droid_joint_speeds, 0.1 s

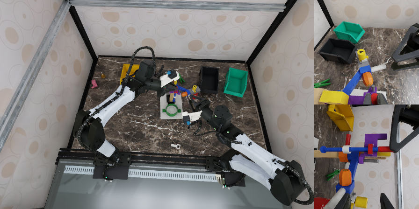R joints 38 51 24 18 -2 -88, 269 -97 240, 77 62 -15, 15 6 99, 36. L joints -33 88 75 -23 42 29, 306 -12 282, 17 -88 -44, -98 -17 -5, 9. Camera -156 48 978, 46 3 -89, 5 -100 0

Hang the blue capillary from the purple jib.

[0.00, 0.00, 0.00, 0.00, 0.00, 0.00, 0.61, 0.01, 0.00, 0.01, -0.02, 0.00, 0.01, 1.00]
